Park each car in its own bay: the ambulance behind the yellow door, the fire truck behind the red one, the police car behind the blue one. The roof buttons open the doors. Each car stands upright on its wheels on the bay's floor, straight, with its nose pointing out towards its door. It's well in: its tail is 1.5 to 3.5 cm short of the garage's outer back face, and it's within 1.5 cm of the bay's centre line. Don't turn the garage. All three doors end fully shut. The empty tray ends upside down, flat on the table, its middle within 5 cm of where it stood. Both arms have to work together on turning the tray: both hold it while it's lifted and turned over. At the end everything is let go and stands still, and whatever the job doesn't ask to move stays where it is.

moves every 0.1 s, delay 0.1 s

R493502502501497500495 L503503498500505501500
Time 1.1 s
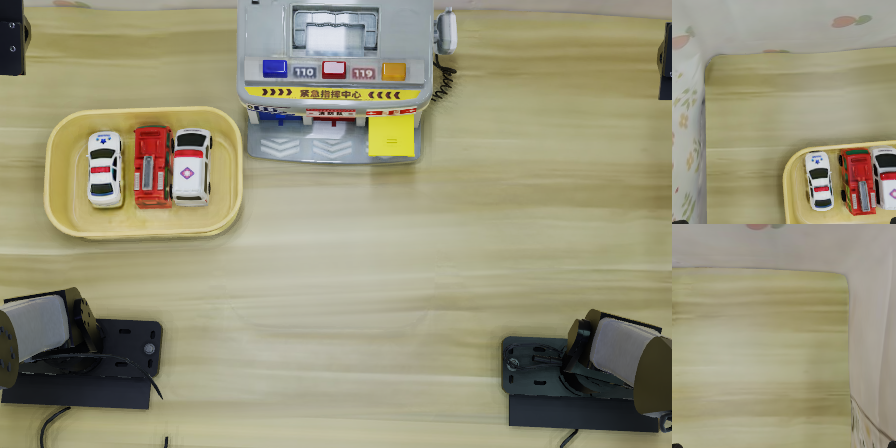C576 R590687340505587550600495498092 L414687347501587549600502495092

R486504505503493500495 L507506497500510503500
R473509505504488501486 L513512492499516504493
R464509505506483501488 L517514488500520505493
R464504504507484501494 L518509487502520505500
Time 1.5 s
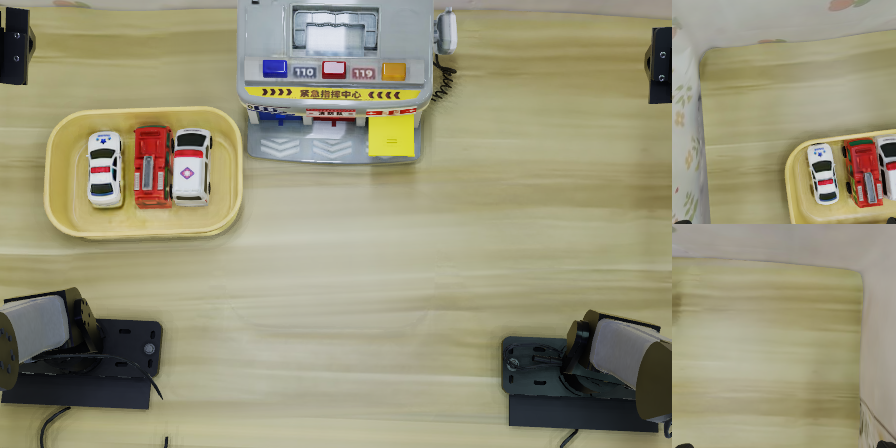C576 R585691341501588548600496504080 L415692346502589545599504488088

R463504504508483501487 L520509487503520504495
R461506504507482502487 L521510487502521504495
R462508503506483502494 L520511488501520503500
R461507503507482503488 L520512488501520503494
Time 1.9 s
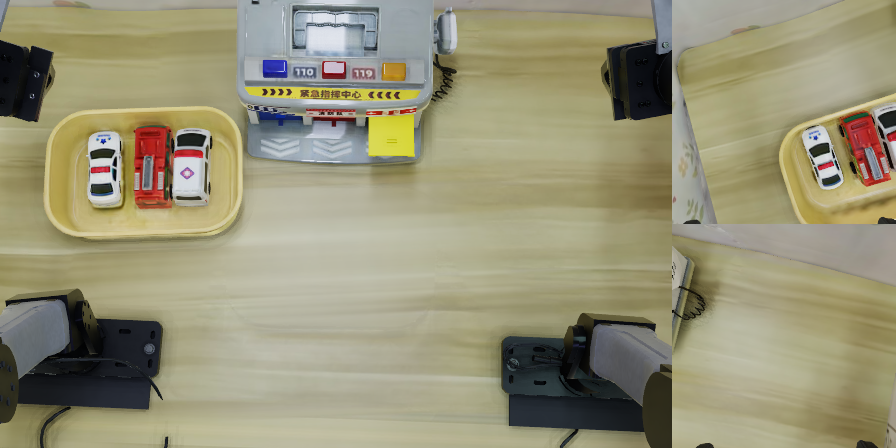C576 R573696341492587549598497522065 L420697341505590543595509470081

R459507503507481503488 L520513487501520503494
R462506503507482503493 L520512487501519502500
R460506503507482503487 L520512487501520502495
R459507503507482503487 L521513486500520502495
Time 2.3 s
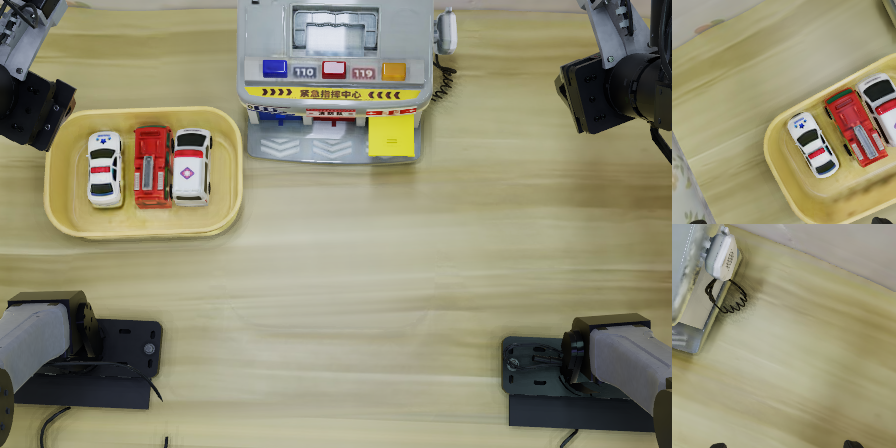C576 R562702341482587547592498539050 L425703336509591539588511454075

R461506502507482503493 L521513487500519502500
R460506503507482504487 L521514486500520502494
R459507503506481504488 L520515486500520502494
R460507503506482504494 L518513486500518502500
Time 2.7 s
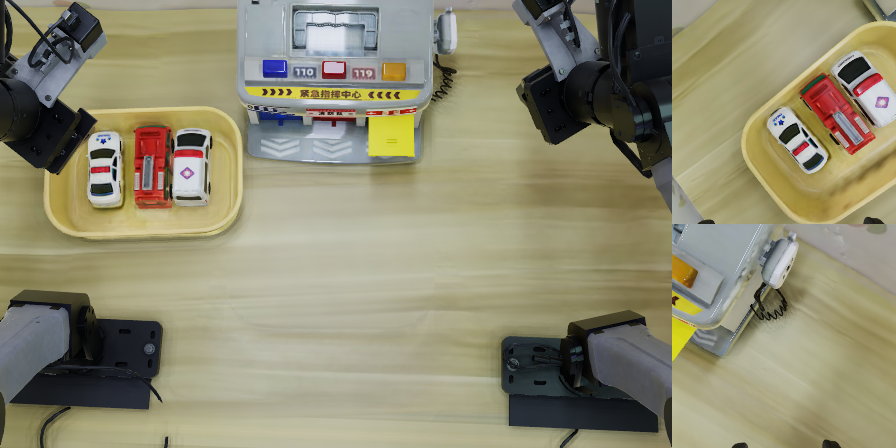C576 R550707341473585545584498554032 L430708332512593535578513438067

R458510503505481504487 L518514486500518502495
R457514503504481504487 L519514486500519502495
R459514503503482503494 L517514486499518502500
R459514503503482503491 L517515485499518503494
